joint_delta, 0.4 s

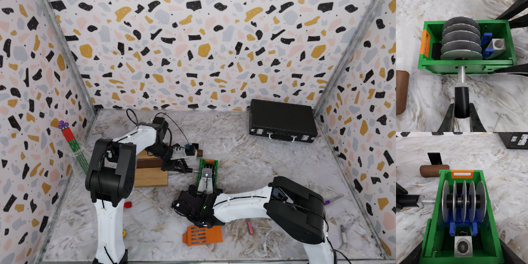R joints 69 119 70 -17 57 62, 295 26 56, 86 -13 -50, -14 -99 1, 74. L joints -13 121 86 -52 41 83, 368 108 60, -10 -67 -74, -99 14 0, 18. Camera -136 88 848, 66 -4 -75, -2 -100 3

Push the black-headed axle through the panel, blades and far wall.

R504500500501499498495 L496504493513514494482
